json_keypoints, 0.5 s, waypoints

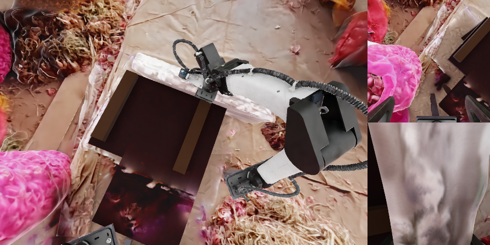R 378 -268 383, 31 -6 -95, 71 -65 28, 64. L 271 353 658, 46 -1 -89, 1 -100 2, 94. Camera 131 -56 1015, 22 -13 -97, -36 -93 4
{"right": {"points": [340.5, -261.1, 496.7, 348.3, -240.9, 371.4, 408.0, -295.4, 394.6]}, "left": {"points": [215.7, 354.9, 763.9, 271.9, 296.4, 658.7, 270.7, 410.4, 656.4]}}

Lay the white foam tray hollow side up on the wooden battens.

{"right": {"points": [354.7, -269.6, 553.6, 382.8, -268.4, 435.0, 412.7, -295.5, 449.6]}}
